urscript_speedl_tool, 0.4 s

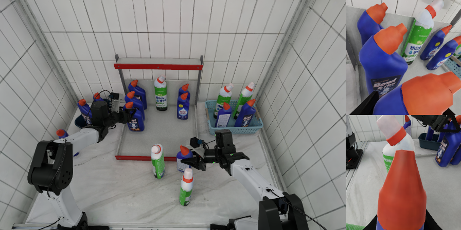R 46 721 381, -92 36 17, 19 1 98, 39. L -222 716 643, 52 32 79, 85 -28 -45, 63. Camera 900, 0 76 65, 100 0 0

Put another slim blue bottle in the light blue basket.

speedl(in_tool([0.007, 0.009, -0.103, -0.56, 0.03, 0.23]), a=5) # right
rq_move(255) # right
speedl(in_tool([0.003, 0.000, -0.006, -0.01, 0.02, -0.01]), a=5) # left
rq_move(0) # left
